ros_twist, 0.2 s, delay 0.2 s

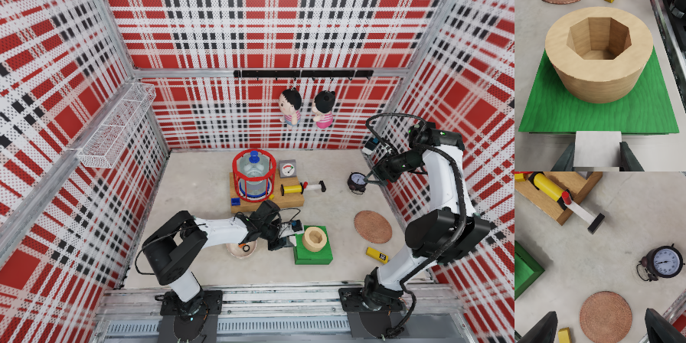R 343 -337 269, 35 34 -87, 70 -72 0, 75. L 184 -47 74, -1 -76 -65, -100 2 0, 36. Camera -140 91 837, 66 -2 -75, -2 -100 1

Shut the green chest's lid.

right_twist: {linear: {x: 0.000, y: 0.000, z: 0.000}, angular: {x: 0.00, y: 0.00, z: 0.00}}
right_gripper: {position: 0.076}
left_twist: {linear: {x: 0.000, y: 0.000, z: 0.000}, angular: {x: 0.00, y: 0.00, z: 0.00}}
left_gripper: {position: 0.034}
